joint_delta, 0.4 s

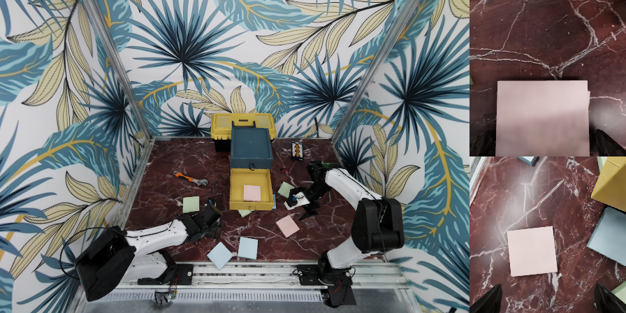R joints 4 90 64 -72 -26 -111, 226 -214 98, -19 43 -88, 92 39 -1, 84. L joints -47 68 24 -22 -15 -29, 190 158 16, 44 -13 -89, -28 -96 0, 93. Camera -131 63 877, 64 -2 -77, 0 -100 2

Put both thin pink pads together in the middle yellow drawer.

R470478416533506439499 L501500500500501501501
